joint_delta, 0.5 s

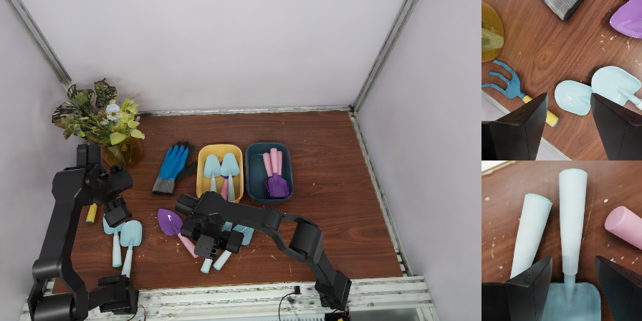R joints 62 120 92 -64 -10 -98, 155 52 46, -16 6 -99, 34 94 0, 38. L joints 6 74 68 -66 0 64, 268 338 175, 30 4 -95, -80 -53 -27, 37. Camera -111 -21 967, 53 -3 -84, -3 -100 1

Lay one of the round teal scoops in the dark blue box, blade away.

R501520461559499504462 L500500500500500500501
